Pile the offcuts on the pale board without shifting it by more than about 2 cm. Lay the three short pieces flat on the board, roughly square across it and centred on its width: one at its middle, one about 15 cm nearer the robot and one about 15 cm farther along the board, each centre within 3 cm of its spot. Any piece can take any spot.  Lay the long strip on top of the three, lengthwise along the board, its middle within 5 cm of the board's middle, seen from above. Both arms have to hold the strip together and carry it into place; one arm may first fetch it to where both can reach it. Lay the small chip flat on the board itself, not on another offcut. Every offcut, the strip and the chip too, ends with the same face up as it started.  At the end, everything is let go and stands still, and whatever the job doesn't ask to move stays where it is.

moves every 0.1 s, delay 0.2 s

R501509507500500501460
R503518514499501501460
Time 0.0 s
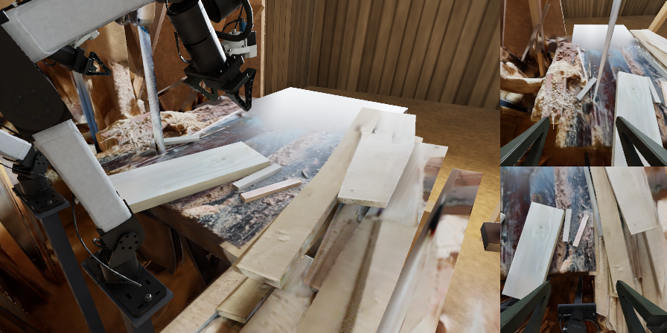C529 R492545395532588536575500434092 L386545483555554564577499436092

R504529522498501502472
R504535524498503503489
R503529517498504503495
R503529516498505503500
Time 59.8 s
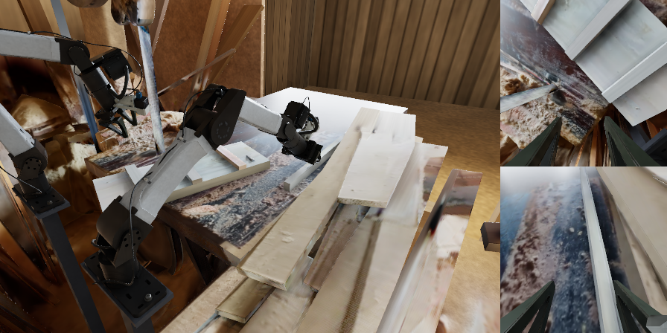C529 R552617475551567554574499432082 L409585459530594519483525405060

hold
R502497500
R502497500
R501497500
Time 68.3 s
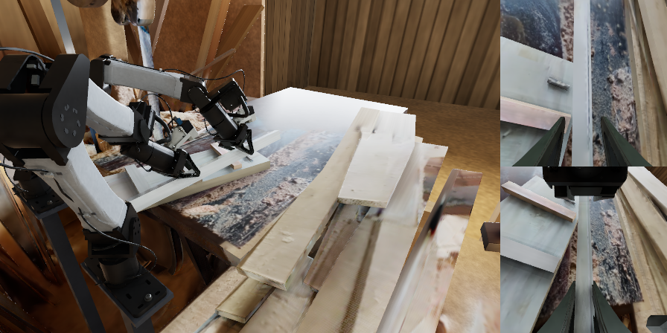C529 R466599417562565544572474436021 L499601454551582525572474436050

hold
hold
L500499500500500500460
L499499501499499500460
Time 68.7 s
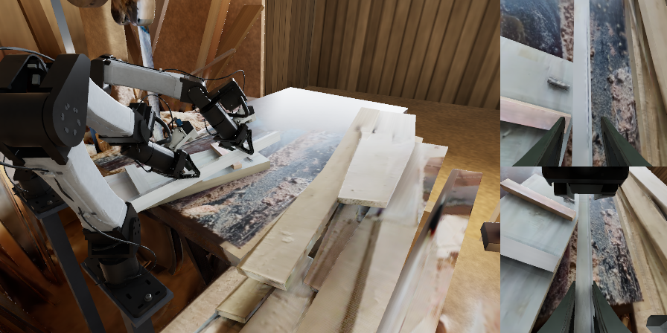C529 R466599417562565544572474436021 L498601454551582525572475436050

L499500501499499500472
L500499500500500500481
R492493505 L492492504500501501481
R484486510501501501490 L485486508501502502481
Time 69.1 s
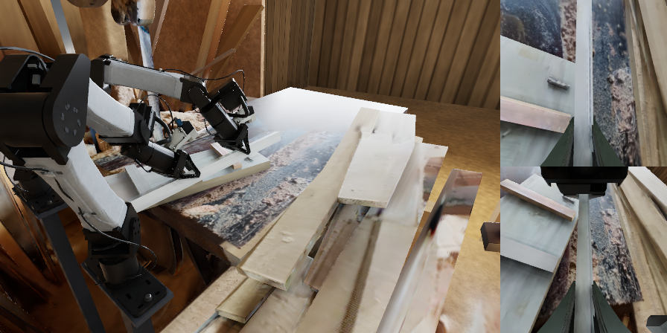C529 R466599417562565543572474436021 L499601454551582525572474436020

R474482519504503502490 L477480515503503502490
R468477529508505501490 L473469523507504501490
R475478526508504499490 L479469521508504500490
R475483525509506500490 L481473518508506501490
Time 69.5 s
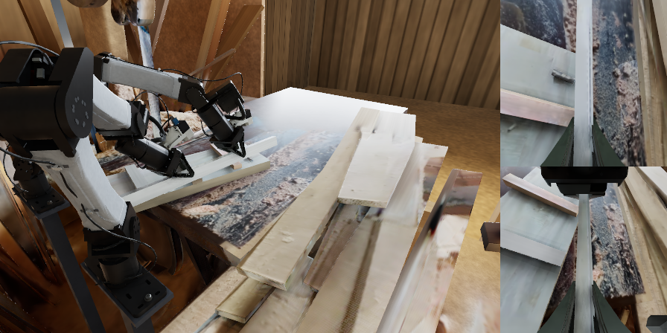C529 R459598420560569541572476434021 L492602455548585522572477435020

R471487525509508502490 L479479516509508502490
R467489529509509502490 L475482518509509503490
R466492530511510503490 L475484517511510503490
R466495530512511503490 L477487516512511503490
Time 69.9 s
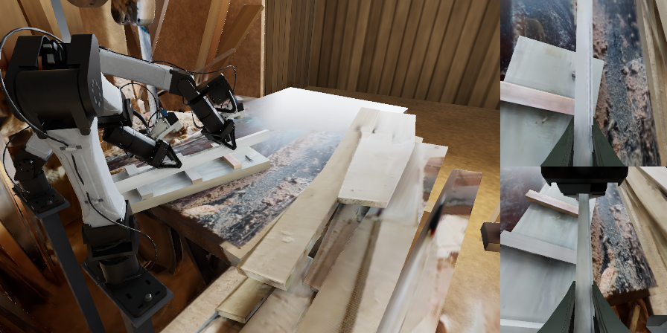C529 R449596427561569540567483428021 L485599460546586523568483429020

R467497529512512504490 L478489514512512504490
R478495522510509502490 L485488510510509503490
R483500518509507502490 L489493508509507502490
R486504515508506501490 L491497507508506501490
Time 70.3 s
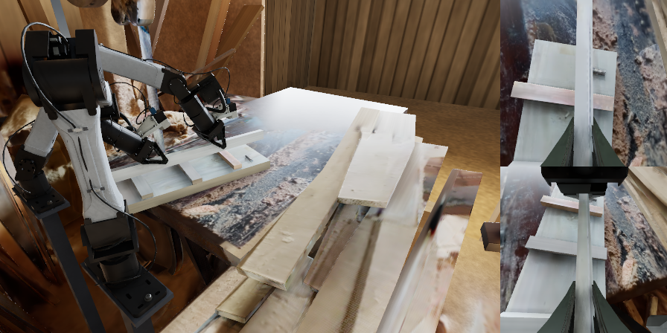C529 R439598434561569539560492420021 L478601464543587525561492421020

R487507515507506501490 L491500507507506501490
R488505515507505500490 L492499507507505501490
R492500513506503499490 L494493508506503500490
R495499510505501499490 L495492508505502500490
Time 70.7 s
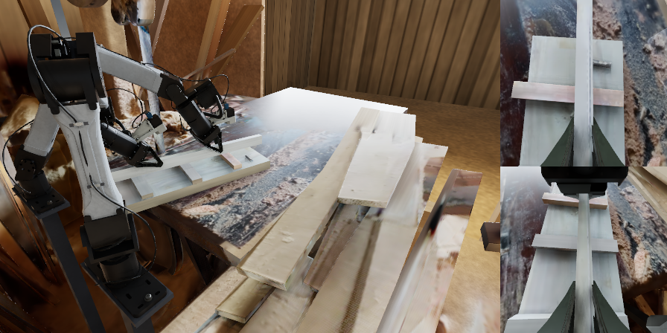C529 R435602437562569537555496417021 L476605464543587525556496417020

R497499509505500498490 L496491508505501499490
R498501508504500498490 L497493507504501499490
R499503506503500497490 L498495505503501498490
R500503504503500497490 L500496503503501498490
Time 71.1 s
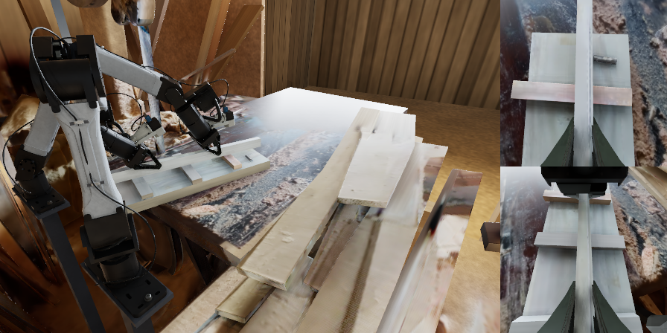C529 R434604438561569538555498416021 L474607466542587527555499417020

R501504503502500497490 L500497502503501498490
R501503502502500498490 L500496502
R500501502 L499496501
L499496501
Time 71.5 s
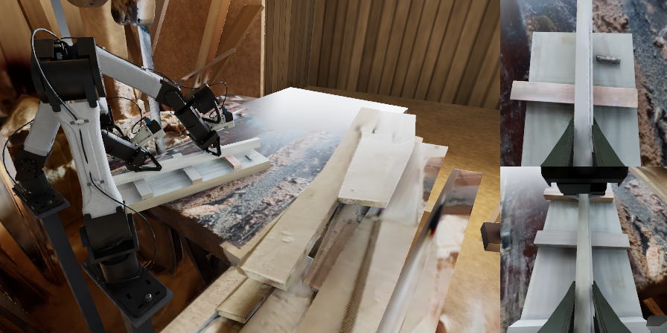C529 R434606439562568539554498416021 L475608466544586527555499417020

R500499502 L498496501
R500499502 L498496501
R499499502 L498496501
R500499502 L498495502
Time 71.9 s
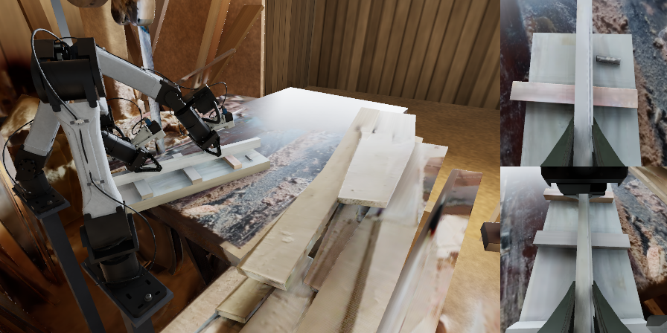C529 R434606439562568539555499416021 L475608466544586528555499417020

R500499502 L498495502
L499496501
L500496500
L500496500
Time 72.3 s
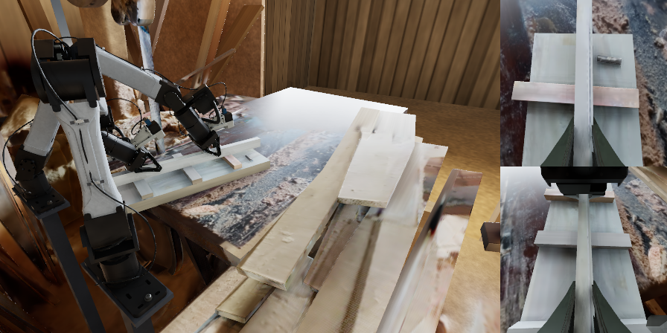C529 R433607439562568540555500416021 L474608466544585528555500417020

L500496500
L500496500
L501496500
L500497500
L500497500
L500497500
L500498500
hold
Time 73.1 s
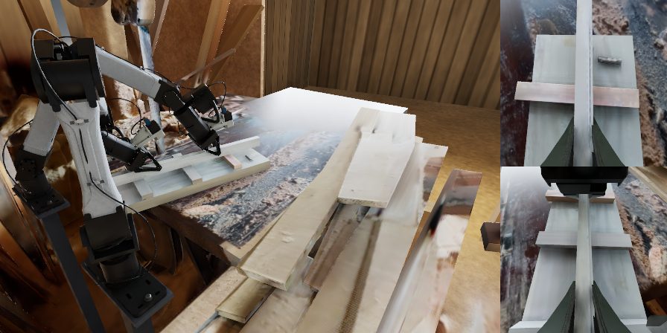C529 R433606439562567540555500416021 L474608467544585529555500417020

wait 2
R499499500500500499540 L500498499500500501540
R499499500500500500540 L500498499500500501540
R495495503502500502534 L498491498500500499535
R490491505504501505507 L496485497500499498508
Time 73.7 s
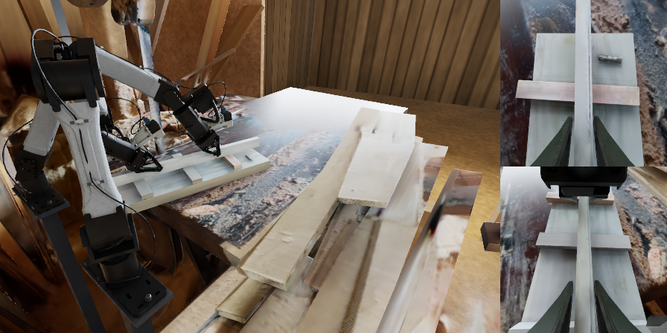C529 R434605440564565541555499416058 L473607466543586529554501416058

R487485504504501505500 L490478493
R485480502504501505500 L485478490
R485475497504501505500 L482477486
R485471495504501505500 L480475484
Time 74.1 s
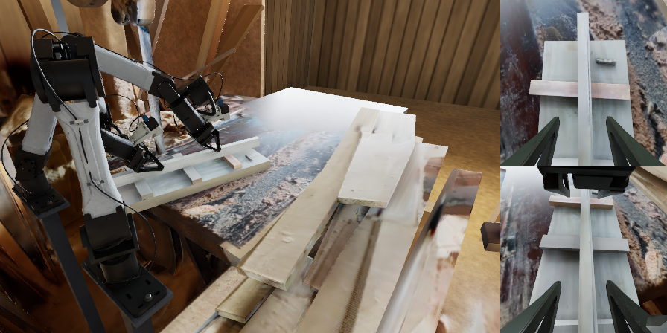C529 R433603440564565540556497417065 L471599465545584529554501416065

R485467493504502505500 L479473484498498501500
R486465493504502505500 L479472485498497500500
R488474496506503506500 L487485490498497500500
R491483500507503507500 L495498494498496500500
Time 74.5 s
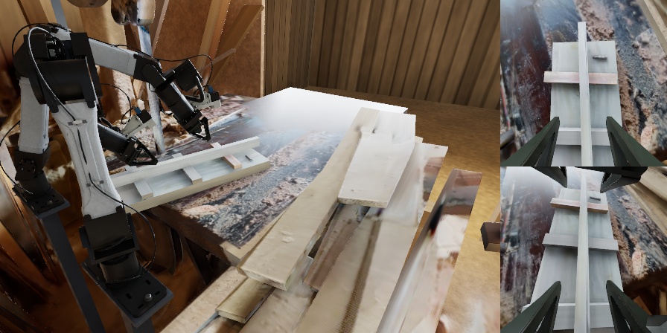C529 R430596436566565537556490418065 L463587461545585529552501415065

R493490501506503507500 L499511497498496502500
R494491500505502506500 L500514498498496502500
R494491501505502506500 L500513498498497502500
R494492501505502506500 L500514498497497502500
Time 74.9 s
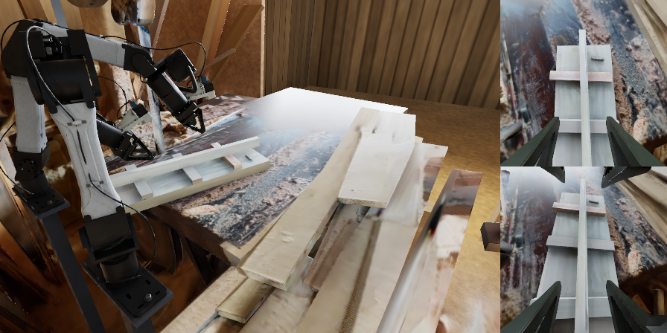C529 R429594436566565538556492417065 L462583460546584530553501415065

R494493500504501506500 L500513498498498502500
R496496499502501505500 L500512499498498502500
R497500499501500503500 L501510499
R498502500 L501508500
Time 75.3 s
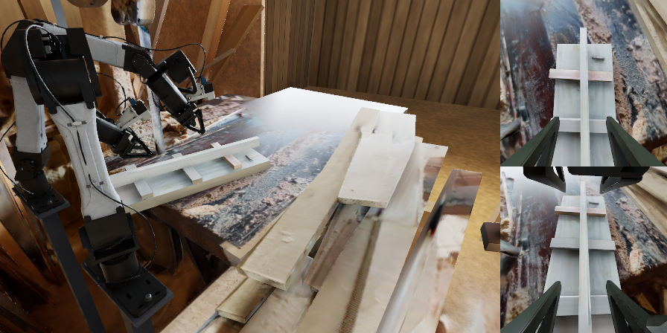C529 R428591436564566540554498416065 L462584459545584529555500416065

R499502499 L501504500
R500502499
hold
hold
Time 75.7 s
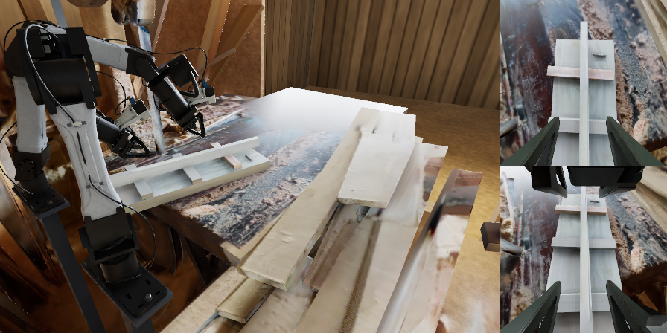C529 R428591436563567540554499416065 L462586459544585529556500417065

hold
hold
hold
hold
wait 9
